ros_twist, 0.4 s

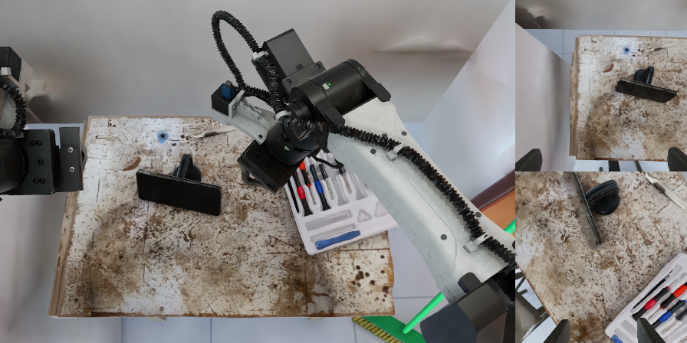R 319 23 190, 4 38 -92, 82 -54 -19, 49. L 279 282 320, 49 2 -87, 2 -100 0, 93. Camera 57 24 814, 38 0 -93, 0 -100 0

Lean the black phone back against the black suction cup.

right_twist: {linear: {x: -0.001, y: -0.002, z: -0.001}, angular: {x: 0.01, y: -0.01, z: 0.01}}
right_gripper: {position: 0.050}
left_twist: {linear: {x: 0.000, y: 0.000, z: 0.000}, angular: {x: 0.00, y: 0.00, z: 0.00}}
left_gripper: {position: 0.094}
